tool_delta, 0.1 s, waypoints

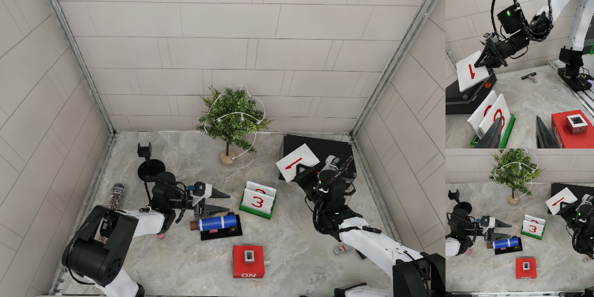R 271 715 521, -16 29 94, -60 -79 14, 9. L 18 711 386, 100 1 -5, -5 18 -98, 38. Camera 922, 1 76 65, 100 -1 0

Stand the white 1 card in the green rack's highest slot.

R534531442487532446491 L505501500499501502501
